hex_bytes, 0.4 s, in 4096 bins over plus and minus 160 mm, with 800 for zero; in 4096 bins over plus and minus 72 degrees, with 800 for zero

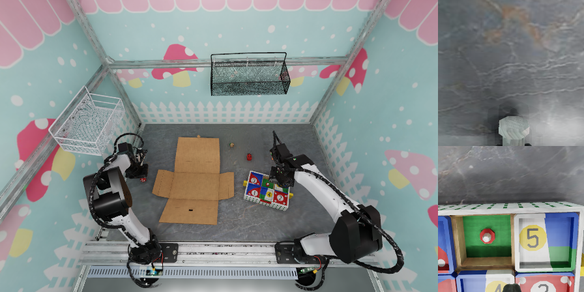R 264 766 366, 8 97 23, 95 0 -31, 0. L -408 858 444, -1 98 22, 100 0 6, 13. Camera 881, -1 80 59, 100 1 0

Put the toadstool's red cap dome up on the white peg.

8477E27E97F784E7F88E88438B569B7E793582FEF9
